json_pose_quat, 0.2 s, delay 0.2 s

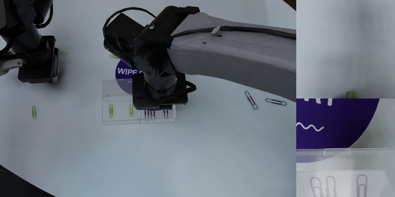R 247 -14 29, -1 0 -100, 1 -100 0, 0. L 332 232 14, -3 1 -100, 100 3 -3, 21. Camera 55 18 567, 36 -2 -93, -4 -100 0
{"right": {"position": [0.247, -0.014, 0.029], "rotation": [0.002, 1.000, 0.003, -0.005], "gripper": 0.000}, "left": {"position": [0.332, 0.232, 0.014], "rotation": [0.015, -0.698, -0.716, 0.008], "gripper": 0.021}}

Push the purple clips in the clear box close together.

{"right": {"position": [0.245, -0.016, 0.016], "rotation": [0.007, 1.000, 0.008, -0.005]}, "left": {"position": [0.338, 0.229, 0.010], "rotation": [0.007, -0.705, -0.709, 0.004], "gripper": 0.022}}
